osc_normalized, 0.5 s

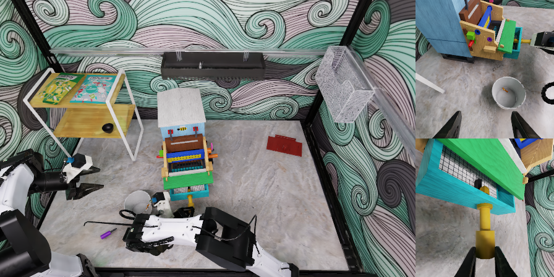R 209 2 107, 74 -45 -50, 12 -65 75, 21. L 268 294 219, 40 -75 -53, -91 -41 -10, 58. Camera -124 -68 885, 65 1 -76, 1 -100 0

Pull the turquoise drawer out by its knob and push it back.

[0.154, 0.027, 0.008, -0.004, 0.016, 0.000, 1.00, 0.000, 0.000, 0.000, 0.000, 0.000, 0.000, -0.26]
